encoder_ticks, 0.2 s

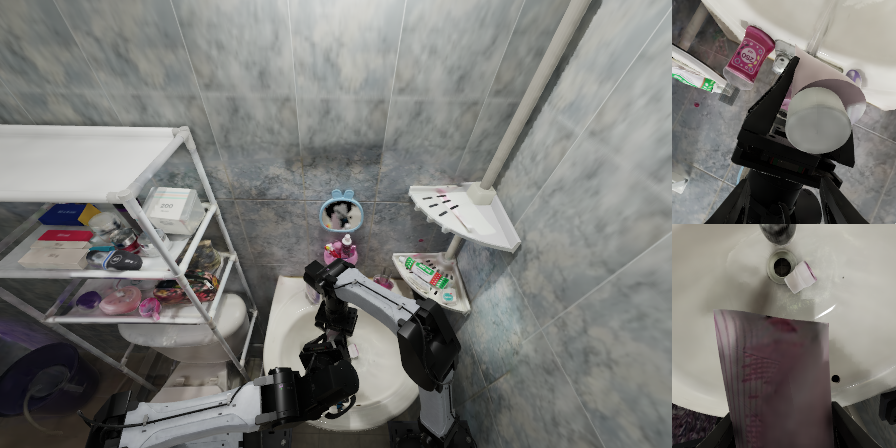R joints 43 111 92 -78 -5 61, 237 9 109, -14 -2 -99, -31 -95 6, 60. L joints -76 54 38 -28 -50 114, 187 19 202, 86 -26 -45, 4 90 -44, 50. Camera -79 28 867, 71 -2 -71, -1 -100 2
2537,3309,3090,1165,1993,2739,60,1186,2667,2484,1728,1482,3342,50

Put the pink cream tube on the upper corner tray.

2533,3312,3095,1176,1974,2745,19,1186,2684,2464,1702,1527,3342,51
